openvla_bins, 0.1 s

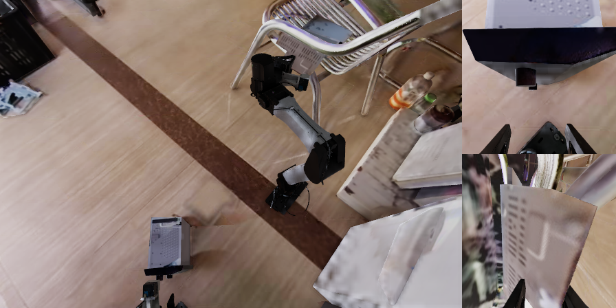R 214 -326 816, 68 -63 39, 5 57 82, 36. L -207 437 690, -3 -16 99, 100 -6 2, 58. Camera 971, 0 -43 -90

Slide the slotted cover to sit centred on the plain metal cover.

126 129 129 126 129 126 97 128 128 128 128 128 128 158
